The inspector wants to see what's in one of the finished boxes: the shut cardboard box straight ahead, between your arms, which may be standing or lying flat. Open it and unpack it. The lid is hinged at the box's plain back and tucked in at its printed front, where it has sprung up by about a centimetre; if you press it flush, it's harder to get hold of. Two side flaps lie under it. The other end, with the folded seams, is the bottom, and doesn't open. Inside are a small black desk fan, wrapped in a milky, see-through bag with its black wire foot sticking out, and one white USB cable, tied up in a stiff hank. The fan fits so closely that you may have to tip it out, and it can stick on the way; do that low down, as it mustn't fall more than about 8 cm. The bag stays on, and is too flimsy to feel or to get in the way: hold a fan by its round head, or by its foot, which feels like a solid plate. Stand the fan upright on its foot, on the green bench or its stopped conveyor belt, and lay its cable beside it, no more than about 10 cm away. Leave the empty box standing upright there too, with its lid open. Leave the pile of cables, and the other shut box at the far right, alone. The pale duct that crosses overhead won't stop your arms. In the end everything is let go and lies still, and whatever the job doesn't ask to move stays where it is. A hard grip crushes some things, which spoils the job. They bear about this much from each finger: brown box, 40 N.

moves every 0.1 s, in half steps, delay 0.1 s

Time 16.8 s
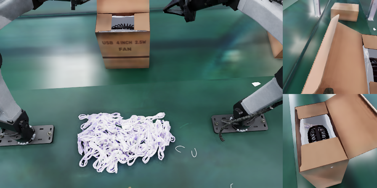C564 R518630390417552518522503597000 L462632413594528520521500402000

R498490502 L426490450490488519500
R498490502 L431494438488486523500
R498490502 L439508433486484527500
R498490500 L444518427481484531500
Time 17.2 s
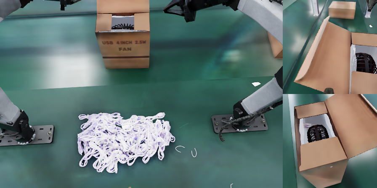C564 R518630390417552518522503597000 L456627406593530519520503402000

R498490500 L448522448484482527500
R498490502 L451524456484482527500
R498490502 L453532462484482527500
R498492502 L455532462484482527500
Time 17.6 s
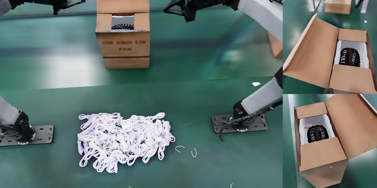C564 R518630390417552518522502597000 L453625397591536519519502402000

L455528464486482527500
L457526466486482525500
L458526470486484523500
L460528473486484523500
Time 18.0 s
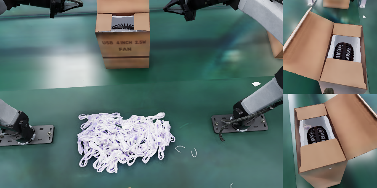C564 R518629390416552518522502597000 L452625393590540519520502402000

L460528475486484523500
L460526473488484523500
L460522477490484521500
L461522481490484519500
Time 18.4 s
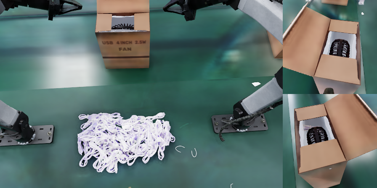C564 R518629390416552518522501597000 L451625391588543518520501402000

L463524487491484517500
L465526489489484517500
L465528491489484517500
L465526491489484517500
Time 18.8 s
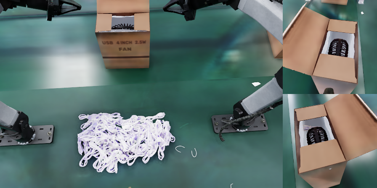C564 R518629390416552519522501597000 L451625390588544519520501402000

L469524491491486515500
L474520496493488513500
L480516500493490509500
L488512505496494506500
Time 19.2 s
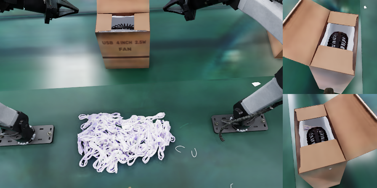C564 R518629390416552519522501597000 L448627388585549521524500403000

L494508503
hold
hold
hold
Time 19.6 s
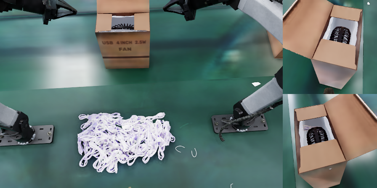C564 R518629390416552519522501597000 L447628388583551522527498404000

hold
R472508498498504498500
R442514497497510494500
R424518498497512492500
R415524505495516488500
R416532519495522486500
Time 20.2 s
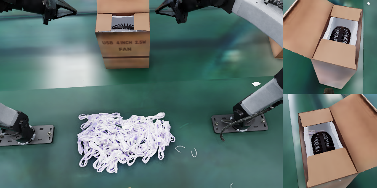C564 R510629387418553519524501597000 L447628388583551522527499404000

R420536521493524485500
R420538519493524485500
R418536519495526486500
R420534519495524486500
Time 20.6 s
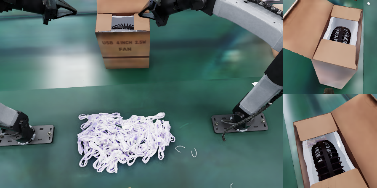C564 R496632387423559524531501595000 L447628388583551522527499404000

R420544518495524486500
R422554516493522485500
R447554514493520485500
R465562513495514488500
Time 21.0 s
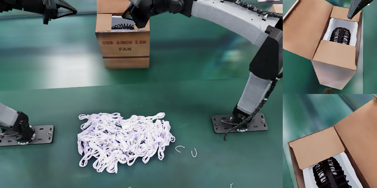C564 R481635387428562530539501592000 L447628388583551522526499404000

R483566513497510490500
R483570511497508494500
R477584506497504494500
R472578504497502494500
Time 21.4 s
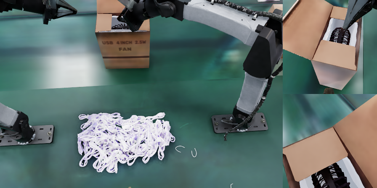C564 R480639388429563532542501591000 L447628388583551522526499404000

R468562503497500494500
R465544505
R463534505
R463516505
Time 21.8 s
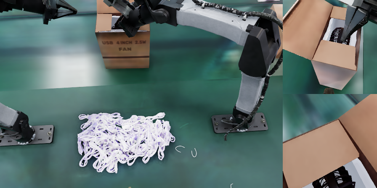C564 R476645388431565531542502591000 L447628388583551522526499404000

R468508503
R474506502
R474506502
R474508502499502494500
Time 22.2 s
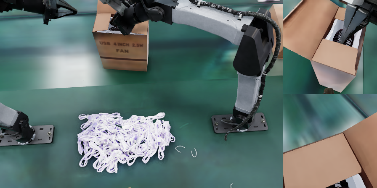C564 R473641388430563532542501591000 L447628388583551522526499404000

R474510502499502492500
R476510502497502492500
R478512502497502490500
R474506500495502490500
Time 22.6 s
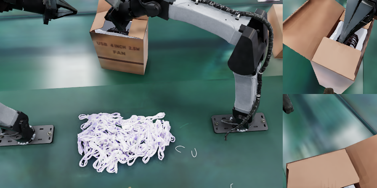C564 R469636389428562533543501591000 L447628388583551522526499404000

R470504498495500488500
R456512496493500487500
R446524496493500485500
R440556495491502483500
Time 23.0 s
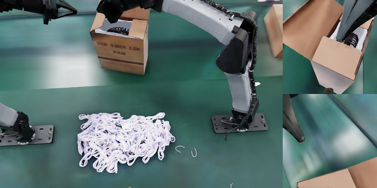C564 R463627389427559534542500591000 L447628388583551522526499404000

R440584493490502481500
R486570495490502479500
R528536500489504483500
R558498503493504487500
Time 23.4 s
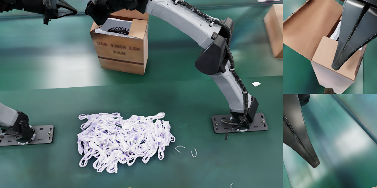C564 R455631388428562532541501591000 L447628388583551522526499404000

R578484502488504497514
R596476504484504505506
R596476502479502510500
R582474503478502518500
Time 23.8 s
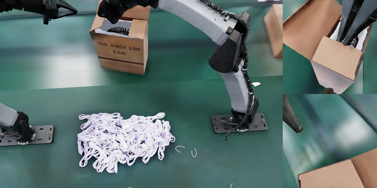C564 R471629389432567529545507589003 L447628388583551522526499404000

R572484500476500522500
R569500496474498520500
R571500496472498520505
R571494496474498522505
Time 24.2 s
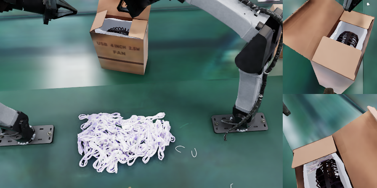C564 R485627390427564524547521586004 L447628388583551522526499404000

R571492494474498522500
R573492490474496522500
R573492490472496522500
R573496490472494520500
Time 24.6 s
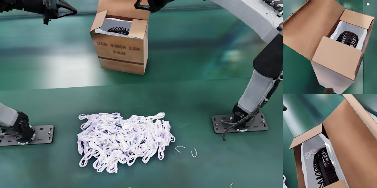C564 R497626391422560520547534581005 L447628388583551522526499404000

R573500488470494520500 L530506500498498504500
R575502486470494520500 L558512501497496508500
R576506482468494517500 L580516503497492512500
R572512478466494519508 L590518505497490514500
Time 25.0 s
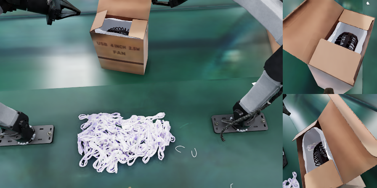C564 R511623393417553516545548575005 L452629387583553520525498403000

R570518476464492519508 L585514515497484516500
R564524475462492519500 L579508521499482514500
R544538476462492521512 L580498523503482514500
R526550474464492521512 L576496522503482512500
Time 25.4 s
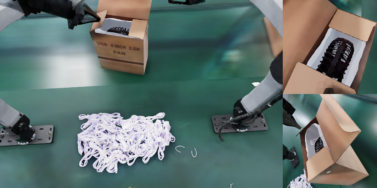C564 R523624393413547511542562566015 L466635386578560518526496404000

R512554473466492519506 L572494522503482510500
R503536482474494518500 L555496519503482508500
R501526490480496518513 L543496518503484506500
R501524492482496519513 L537492517506486504500
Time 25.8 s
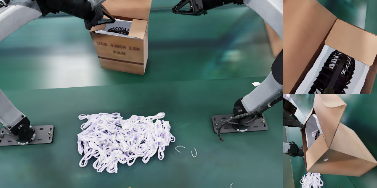C564 R526632391409542504537574556027 L477637387573565520530496405000

R501526492483496517507 L535490515506488502500
R501522492485496515500 L533490513506490502500
R499518492487496513500 L529490512506492502500
R501520492489498511500 L527486512506492500500
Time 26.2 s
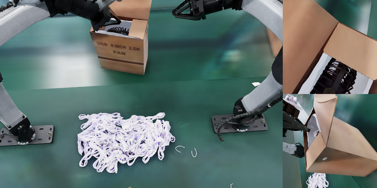C564 R526635390407537502533580550036 L482639387570568522533497406000

R501520492489498509500 L523488510504492500500
R503520492487498509500 L523488508504492500500
R502516494489498509500 L523488508504494500500
R501514492491496507500 L520486506504494500500
